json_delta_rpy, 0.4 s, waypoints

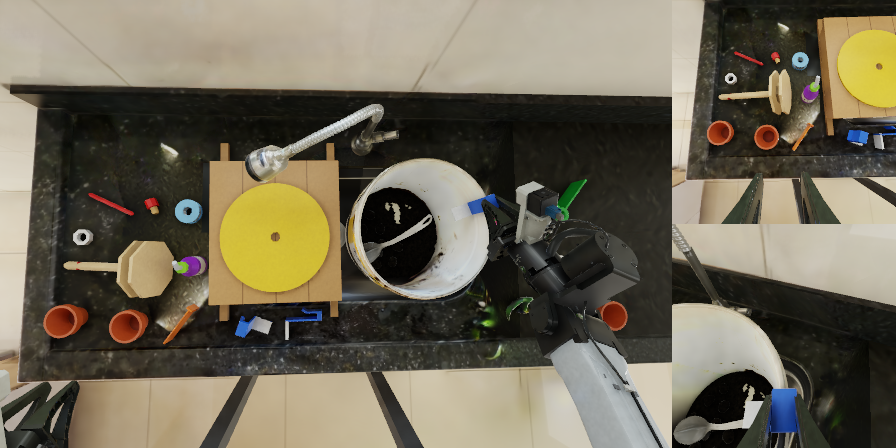R 541 -328 140, 82 29 -50, 35 -94 2, 18. L 288 308 261, 57 -1 -82, -1 -100 0, 31. Camera 459 -10 692, 8 -7 -99, -1 -100 6

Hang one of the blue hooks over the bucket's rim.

{"right": {"position": {"x": -1.2, "y": 0.8, "z": -0.3}, "rotation": {"roll": 0.0, "pitch": -0.1, "yaw": 0.2}, "grip": 0.31}, "left": {"position": {"x": 0.1, "y": -0.1, "z": 0.1}}}
